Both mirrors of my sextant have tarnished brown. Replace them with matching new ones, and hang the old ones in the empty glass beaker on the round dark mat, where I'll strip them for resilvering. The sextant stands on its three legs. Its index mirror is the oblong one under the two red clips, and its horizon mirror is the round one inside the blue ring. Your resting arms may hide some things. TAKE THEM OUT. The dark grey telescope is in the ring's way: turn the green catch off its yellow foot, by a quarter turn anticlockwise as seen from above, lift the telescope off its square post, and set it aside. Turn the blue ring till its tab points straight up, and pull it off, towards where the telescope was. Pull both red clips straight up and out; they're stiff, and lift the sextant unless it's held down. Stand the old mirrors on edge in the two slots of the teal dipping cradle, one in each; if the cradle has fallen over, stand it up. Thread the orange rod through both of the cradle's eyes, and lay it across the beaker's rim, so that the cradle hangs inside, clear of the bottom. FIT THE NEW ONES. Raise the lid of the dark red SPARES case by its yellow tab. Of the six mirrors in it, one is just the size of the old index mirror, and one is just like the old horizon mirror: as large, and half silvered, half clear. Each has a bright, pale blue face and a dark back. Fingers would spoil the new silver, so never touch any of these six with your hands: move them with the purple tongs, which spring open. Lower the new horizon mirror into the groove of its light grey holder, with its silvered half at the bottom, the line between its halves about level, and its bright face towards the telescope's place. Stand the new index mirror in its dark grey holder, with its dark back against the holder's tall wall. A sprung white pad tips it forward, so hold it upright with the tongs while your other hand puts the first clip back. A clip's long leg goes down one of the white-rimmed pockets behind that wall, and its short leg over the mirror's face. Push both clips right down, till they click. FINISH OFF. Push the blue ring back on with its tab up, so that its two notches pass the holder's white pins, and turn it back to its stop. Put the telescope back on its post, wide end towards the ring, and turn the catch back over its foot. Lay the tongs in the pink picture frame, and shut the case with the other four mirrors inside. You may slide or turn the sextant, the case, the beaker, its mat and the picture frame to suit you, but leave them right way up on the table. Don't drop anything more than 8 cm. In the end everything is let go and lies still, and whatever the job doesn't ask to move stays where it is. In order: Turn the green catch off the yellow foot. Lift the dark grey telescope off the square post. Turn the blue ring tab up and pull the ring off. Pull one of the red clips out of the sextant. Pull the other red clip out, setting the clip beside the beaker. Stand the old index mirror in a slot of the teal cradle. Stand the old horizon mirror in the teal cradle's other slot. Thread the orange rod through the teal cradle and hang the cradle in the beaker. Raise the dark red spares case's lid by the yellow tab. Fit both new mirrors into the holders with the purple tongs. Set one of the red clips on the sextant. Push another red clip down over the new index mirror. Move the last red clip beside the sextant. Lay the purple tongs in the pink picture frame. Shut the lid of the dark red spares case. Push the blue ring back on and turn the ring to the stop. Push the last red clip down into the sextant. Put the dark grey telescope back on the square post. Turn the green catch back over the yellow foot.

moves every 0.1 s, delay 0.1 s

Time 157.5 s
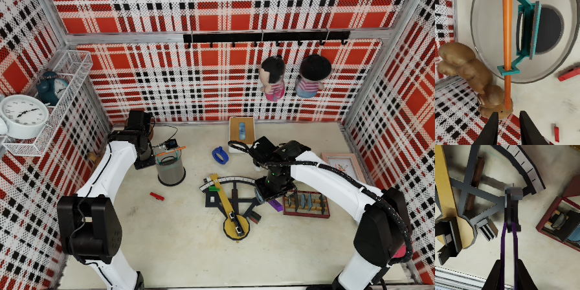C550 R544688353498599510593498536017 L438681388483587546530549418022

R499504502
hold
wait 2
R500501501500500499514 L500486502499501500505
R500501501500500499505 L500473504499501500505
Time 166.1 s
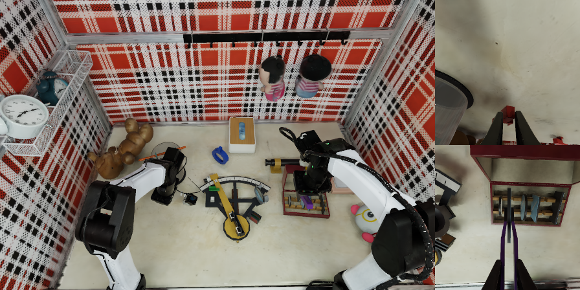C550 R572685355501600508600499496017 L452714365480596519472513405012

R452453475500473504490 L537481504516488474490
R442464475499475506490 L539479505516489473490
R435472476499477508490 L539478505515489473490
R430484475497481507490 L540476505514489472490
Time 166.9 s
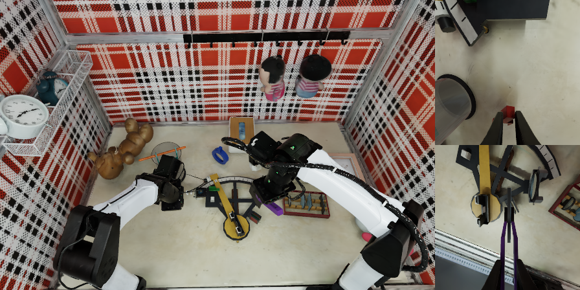C550 R535671340491599506591505542017 L469709361516593533507532406012

R466523476508508497490 L542468500511493468490
R485529488509510497490 L541466497510494468490
R495529497509509498490 L541464496509495467490
R496513505509507501490 L540462494508497467490
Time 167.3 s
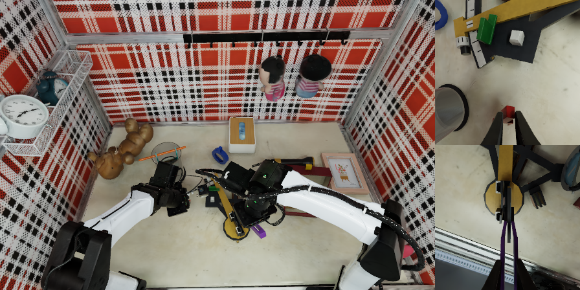C550 R527681329498600508591499541017 L478705357535585538525531408012

R494498508508504504490 L539462492507498467490
R491487507508502506490 L538460489506500467490
R493487505506501505490 L538459486506501466490
R496488502505501504490 L536457482505502466490
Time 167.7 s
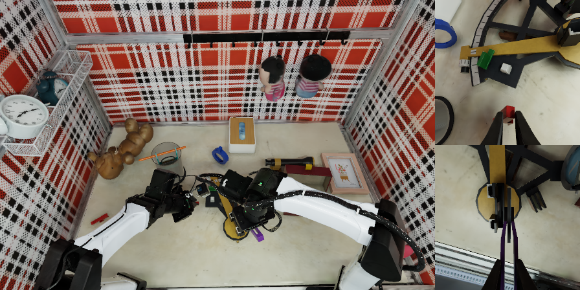C550 R527686330499599511593496536017 L486700352554574540538521410012

R497489501504500503490 L535457479504504466490
R497490501503500502490 L532456478503506468500
R498493501 L530457476502507469500
R498496501 L525461478503507473500
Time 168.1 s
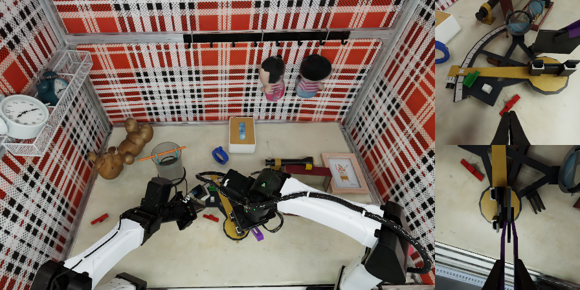C550 R526684331497599514593497536017 L493693344572558538542506410000

R500500500 L500500500500500500500
R500500500 L500500500500500500500
L500500503
L502489501506501498500
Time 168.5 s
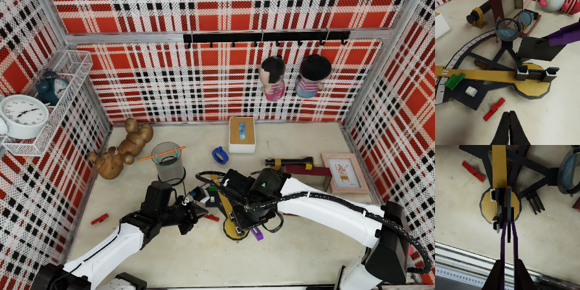C550 R526683331497599515593497536017 L495694340576556532542496409000

L503486503508501497500
L503486504508501497500
L503486504508501497500
L503486504508501497500
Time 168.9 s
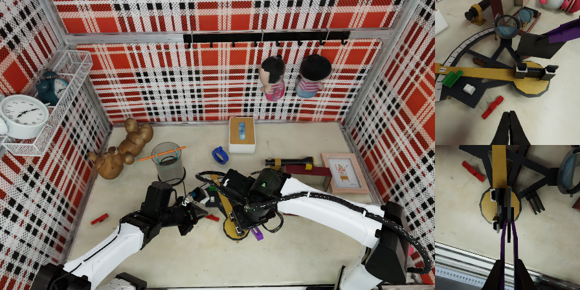C550 R526683331497599515593497536017 L495694340576556532542495409000

L503487504508501497500
L503491503506501498500
L502495502504501499500
hold
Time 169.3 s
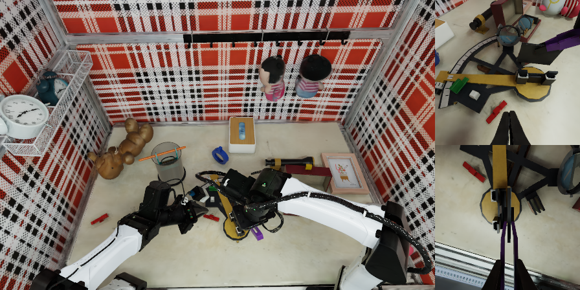C550 R526683331497599515593497536017 L495691341577553535542499409000

hold
hold
hold
R499505498
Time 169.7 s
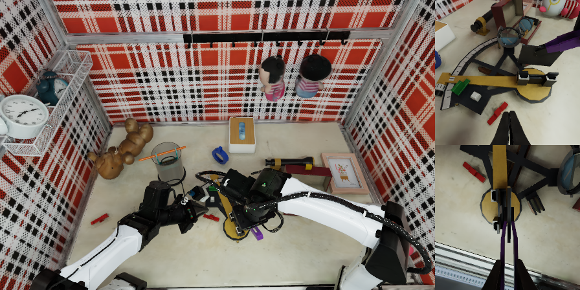C550 R526683331497599515593498536017 L495691341578552535541500409000

R497510496498500500490
R495513494
R493514494
R493511495
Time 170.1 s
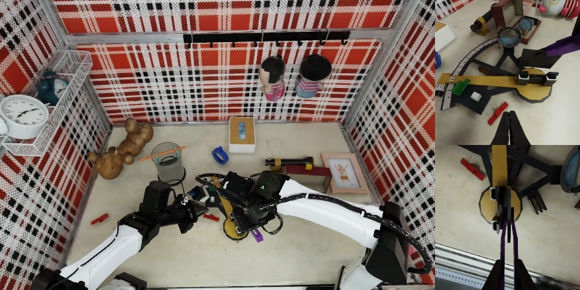C550 R526685330497599515593497536017 L495691341578552535541501409000

R494507497
R496504499
R497504499
R498504498
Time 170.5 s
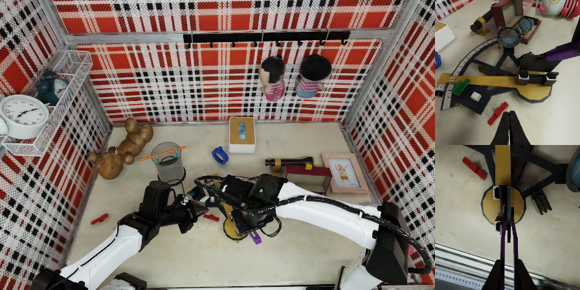C550 R525686329497599515593498536017 L495691341578552535541501409000

R498504498
R498504498
R498504498
R499504498
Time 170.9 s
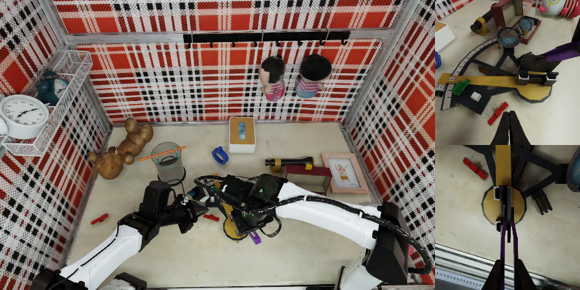C550 R525687329496599515593498535017 L495691341578552535541501409000

R499504499
R499502500
R500502500
hold
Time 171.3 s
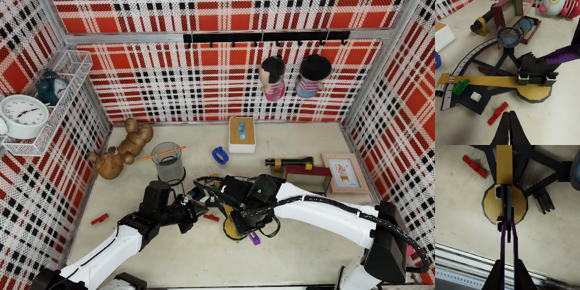C550 R524687329497599514593498536017 L495691341578552535541501409000

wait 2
R500503500499500500490
R499505500
R499508500
R498510500
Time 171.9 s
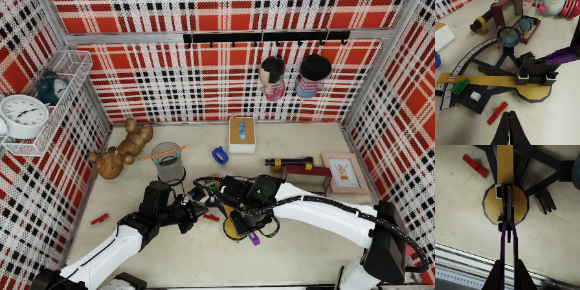C550 R524688329496599513593499536017 L495691341578552535541500409000

R499508500
R498505501
R500502498
R501501496
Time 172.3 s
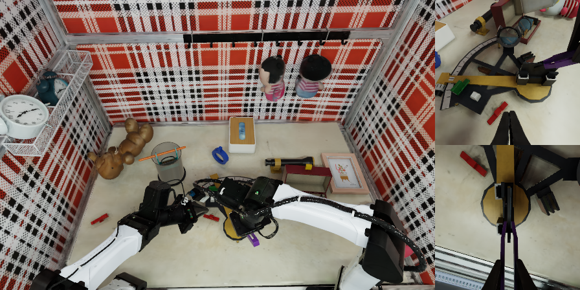C550 R524690329497599513593498536017 L495691341578552535541500409000

R501501497497500499490
R500500499496500498490
R500500501494500497490
R499499503493500497490
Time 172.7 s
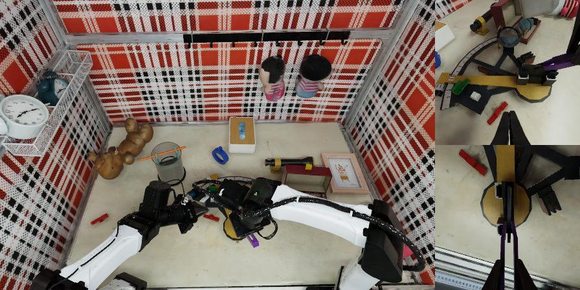C550 R523691329498599512593497536017 L495691341578552535541500409000

R499499503493500499490
R500500502494499500490
R500502501496499500490
R500503501497499500490
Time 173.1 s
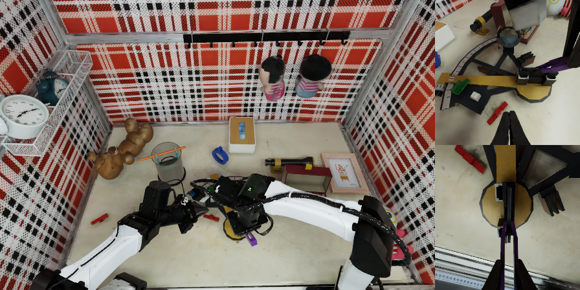C550 R523693329500600508594497535017 L495691341578552535541500409000

R500502500
hold
hold
hold
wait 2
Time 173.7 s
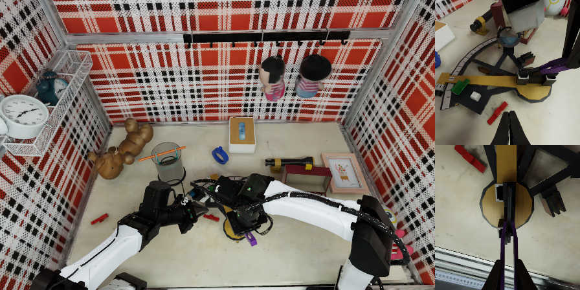C550 R523693329500600507593497536017 L495691341578552535541500409000

hold
hold
hold
hold
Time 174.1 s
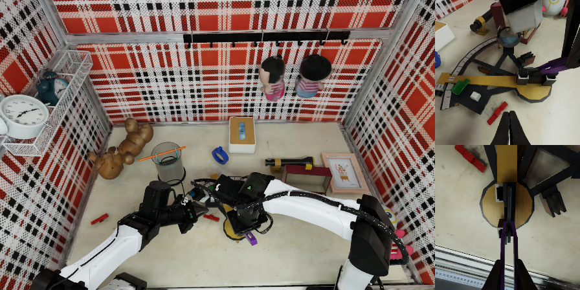C550 R523693329500600506593498536017 L495691341578552535541500409000

hold
R500501500499500500514 L496489504499498502527
R500501500499500500505 L492479508499496504527
L480473516499491509519
R501498502502500500493 L468475524499486514500
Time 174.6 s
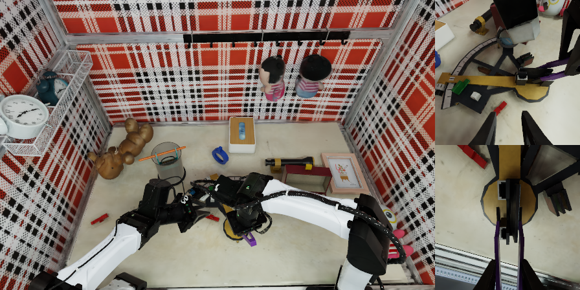C550 R522694328500600503593499536026 L495687342577553535542500409026

R502496503 L454489525496483520500
R502496503 L448501521493482523500
R502496503 L443510517492483526500
R502496503502501500507 L441515514491485527500
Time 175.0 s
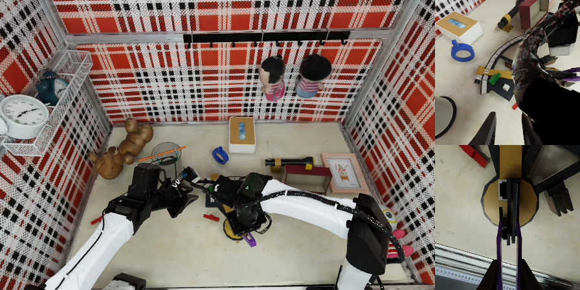C550 R522694328500600502593499536024 L484679351562563547555507417027

R502485503 L438515511490486528500
R501474502 L437514509490488528500
R501459502503497501500 L436513505489490528500
R503452501503494502500 L435513502488491528500
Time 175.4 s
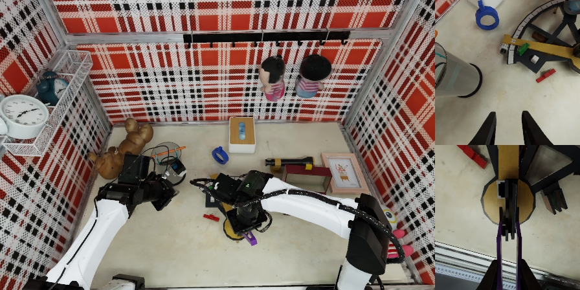C550 R522691329500600503593499536024 L467681356539578549564515424027

R514460496504487502500 L434513499486493528500
R524470492506482501500 L434513497485494528500
R535490492509479502500 L434514494483496527500
R539507495511478503500 L434514492482497527500
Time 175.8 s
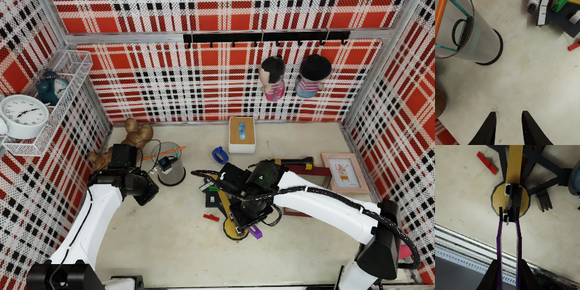C550 R525678328495600508588501547024 L449684358515590542566523428027

R540527500515481506500 L434515490480499525500
R533537507520485510500 L435515490478500524500
R521542511523493514490 L435518489476501522500
R509540516524500516490 L436520488475502521500
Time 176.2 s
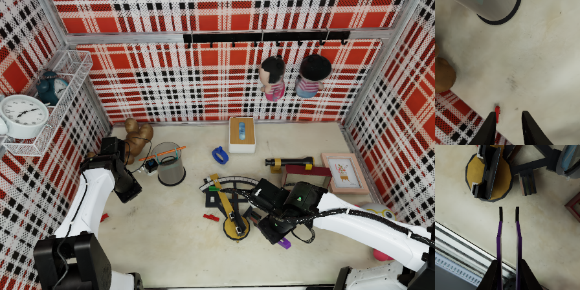C550 R543688324491598517580497561022 L430688357493596526563524426027

R487529516522505517479 L437526487473503518500
R472519513519508517482 L438530488472503516500
R461506508515508515485 L445538489474503513500
R457500502511507513485 L452544489476503510500
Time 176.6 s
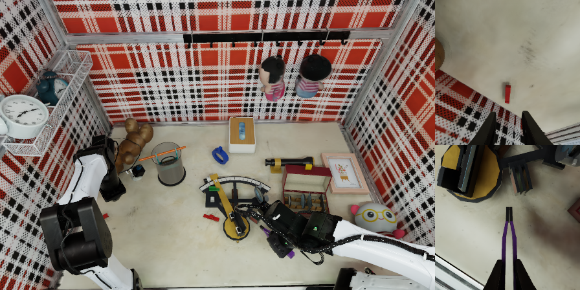C550 R545700324482593533580495559015 L412696357479598503559516421027

R469497503507506510485 L466541489482503507500
R481498505505506507490 L475536492488502506500
R489496507504505506490 L484521495493502505500
R492497505503503504490 L490512493494501503500
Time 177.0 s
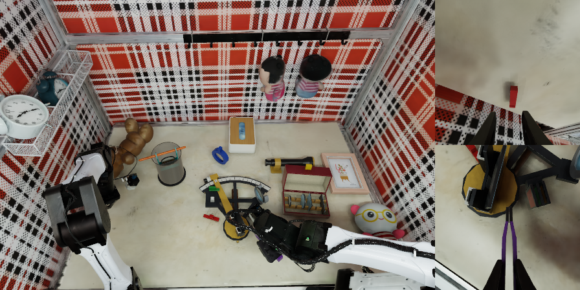C550 R538700323477589539583497556015 L403708356474596490557507418027

R492498503502502503490 L492508492494501502500
R493498503502502503490 L494507490494500502500
R494499502502501502490 L494507489494500502500
R496499502 L495507489494500502500
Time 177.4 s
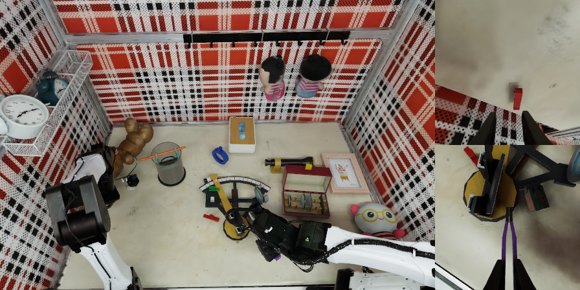C550 R537700324476588541584498555015 L402709357473596491556508418027

R498500501 L496506489494500501500
L498504492495500500500
L499502494497500500500
L501500496
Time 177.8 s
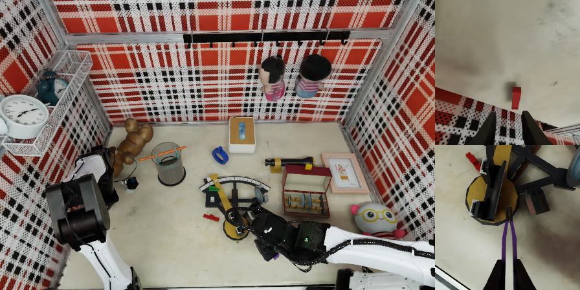C550 R536700325475587542584498554015 L401711355472595487556505418027

L501499498
L501499498
hold
hold
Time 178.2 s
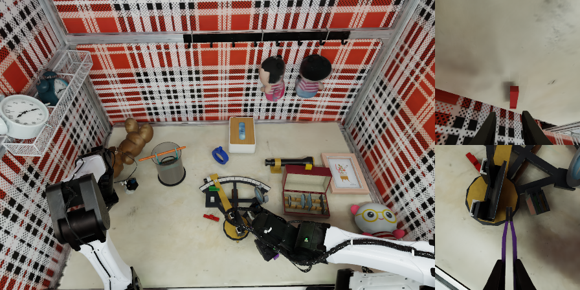C550 R536700325475587542584498554015 L401711354472595486556504417027

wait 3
R495500497 L498503495497499501500
R490499496499500499490 L495507490493499502500
R488499496 L495507490493499502500
R486495498 L496506492495499502500
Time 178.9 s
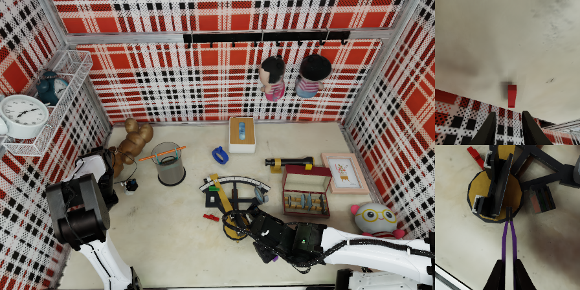C550 R535701323476588541583497555015 L400711352471594483556503417027

R486492499 L498504496497499501500
R486492499 L499502498
R490492501 L499502499
R493492502 L499502499
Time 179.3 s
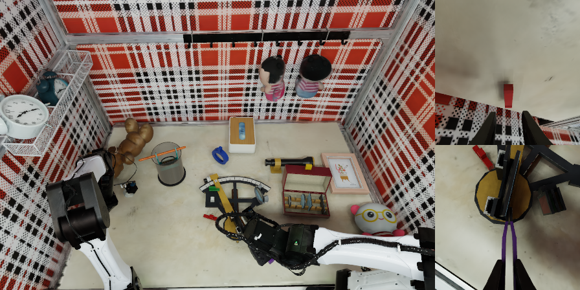C550 R532702322478589541583496555015 L400712351470593480556501417027

R493492501500501503490 L499502500
R494492501
R494492501
R494492501
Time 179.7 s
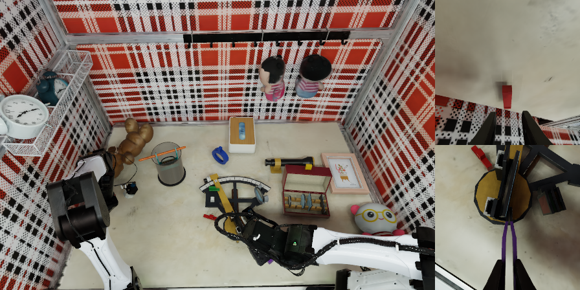C550 R531701322478589541584496554015 L400713351470593479556499417027

R494493501 L500499501
R495495501 L500499501
R498498500 L500499502
L500499501
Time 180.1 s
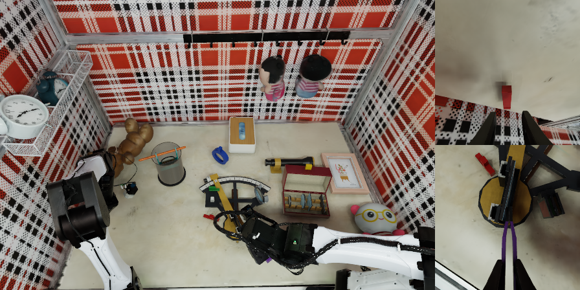C550 R530699322476588542584497554015 L400713351470593479557499418027

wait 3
L498509501
L497519501
L496525500
L497528498
L498520498
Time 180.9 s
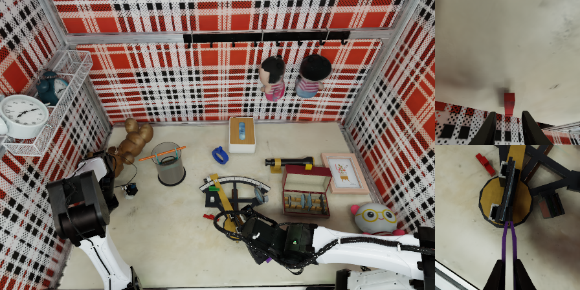C550 R530699322476588541584497554015 L399717351470593479558500418027

L498511501
L499506501
L500505499
L500505498
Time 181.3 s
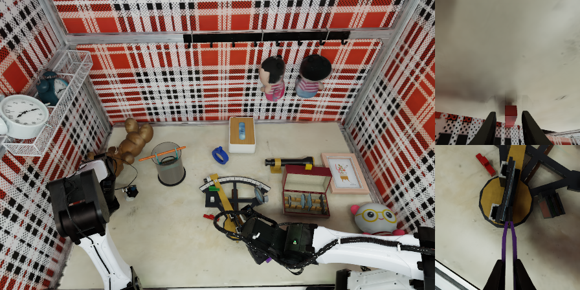C550 R530699322476588541584497554015 L399719351470593479558501419027

L500505498
L500504498
L500503499
L500502499
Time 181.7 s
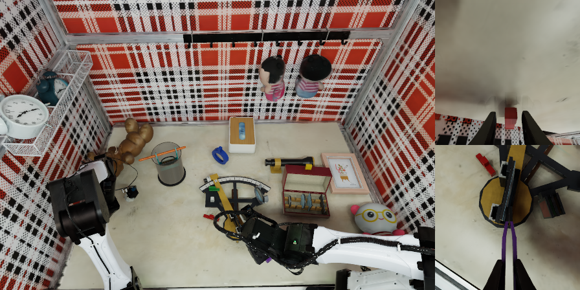C550 R530699322476588541584497554015 L399720351470593480558501418027

L501501499
hold
hold
hold
L500500499500500500473
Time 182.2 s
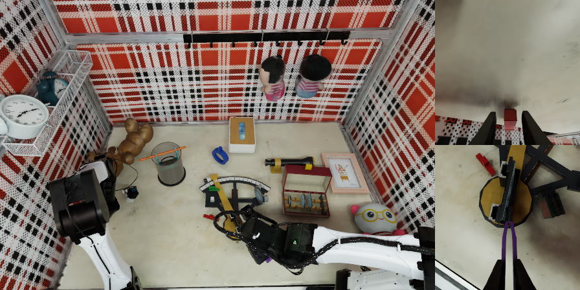C550 R530699322476588541584497554015 L399721351470593480557500418027

L500500499500500500473
L500500500500500500489
L500500500500500500490
L500500500500500500490
L500489501
L500479501
L507462507502502500490
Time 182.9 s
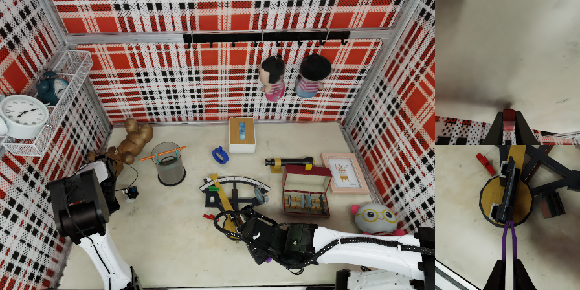C550 R530699322476588541584498554015 L399720350470593479557500418011

L512446514505503500490
L526435520510506500490
L540430522513508499490
L554436517515509497490
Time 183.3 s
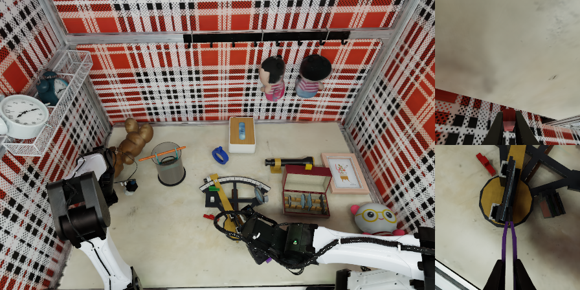C550 R530699322476588541584498554015 L401708354468593483554503416011

L561442514516509495490
L565449510518508492490
L566452510520507491490
L569456508522507488490
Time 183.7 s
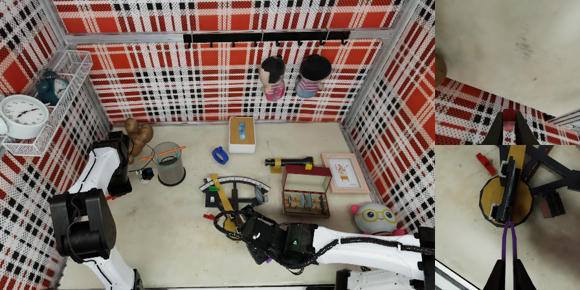C550 R530699322476588541584498554015 L419693359470595501543514411011

L571458506522506485490
L572464503522506482490
L572469502521505480490
L570473501520504477490
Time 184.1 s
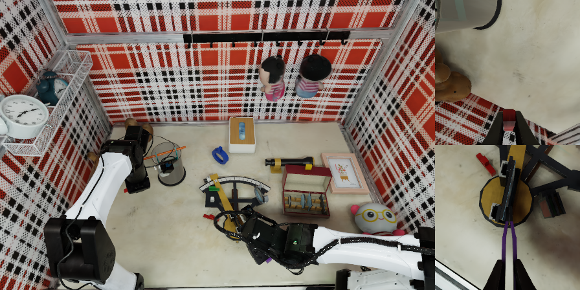C550 R530699322476588541584498554015 L440682360482596522535527410011

L570473504520503475490
L568473505519502473490
L568472505518502471490
L567472505517502469490
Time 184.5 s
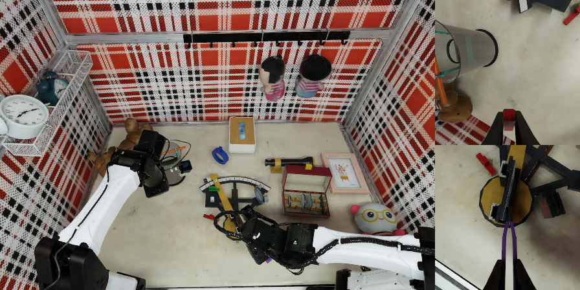C550 R530699322476588541584498554015 L459678358502593536536532413011

L566471505516502468490
L565470505514502467490
L565468505513502466490
L563468505511503465490
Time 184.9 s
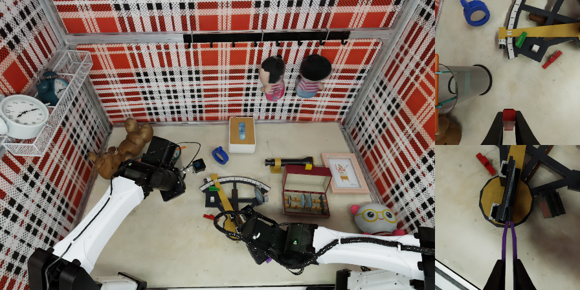C550 R530699322476588541584498554015 L476676357525587543542531415011

L562467503510504464490
L561467501509504464490
L561466499508505464490
L560467495507507463490
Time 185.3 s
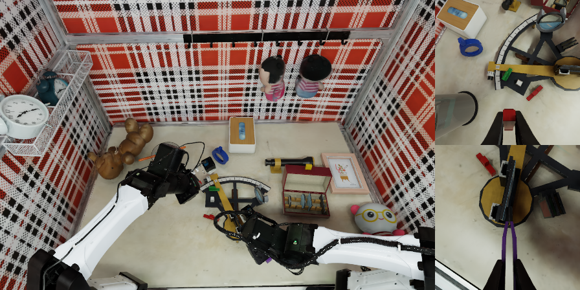C550 R530699322476588541584498554015 L491675356547576545547521415011

L559467492507508463490
L556474485506510463490
L556478480506512464490
L546488478506513468490
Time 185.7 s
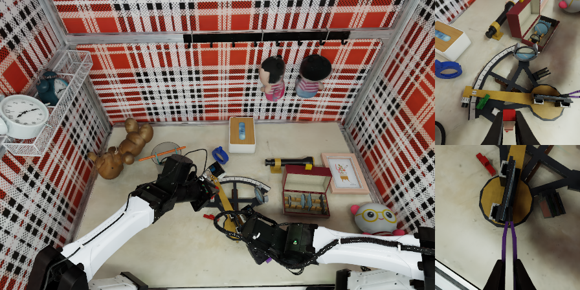C550 R530699322476588541584498554015 L505679351567563540547506412011

L539495477507512471490
L527495484509509476490
L520493489509507481490
L517480498510505484490
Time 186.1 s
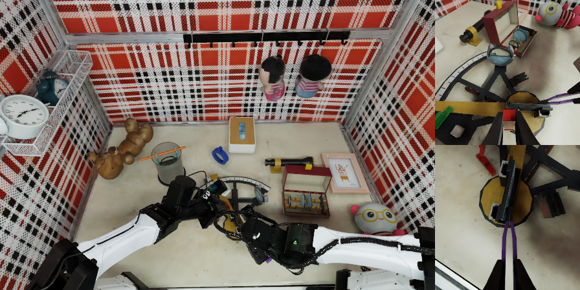C550 R530699322476588541584498554015 L511689342579552533541495409011

L516471502511504487490
L515468503510504488490
L513472501508504490490
L512476500507504492490
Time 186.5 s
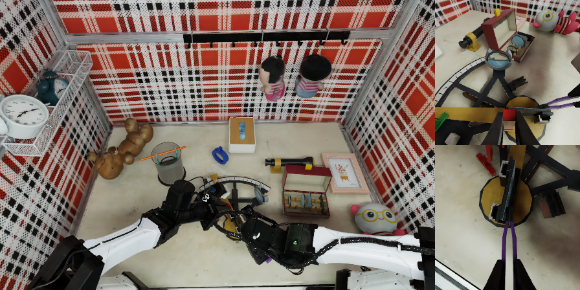C550 R530699322476588541584498554015 L513689343582546534540497408011

L511478499506504493490
L509481499505503494490
L506484500504502495490
L504487502503501496490
